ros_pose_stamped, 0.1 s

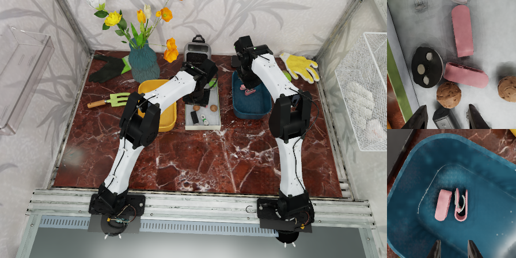R 507 -193 96, 32 -21 -93, -84 -51 -17, 28. L 421 27 57, 24 -3 -97, -13 -99 0, 41. Camera -130 27 891, 45 1 -89, 3 -100 1
right_pose: {position: {x: 0.5071, y: -0.1933, z: 0.0965}, orientation: {x: 0.846, y: -0.496, z: 0.193, w: 0.011}}
right_gripper: {position: 0.0276}
left_pose: {position: {x: 0.4213, y: 0.0270, z: 0.0572}, orientation: {x: 0.990, y: -0.065, z: 0.123, w: 0.006}}
left_gripper: {position: 0.0406}

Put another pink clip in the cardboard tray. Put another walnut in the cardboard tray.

right_pose: {position: {x: 0.5070, y: -0.1931, z: 0.0933}, orientation: {x: 0.848, y: -0.495, z: 0.189, w: 0.016}}
right_gripper: {position: 0.0274}
left_pose: {position: {x: 0.4042, y: 0.0648, z: 0.1170}, orientation: {x: 0.978, y: -0.152, z: 0.141, w: 0.034}}
left_gripper: {position: 0.0400}
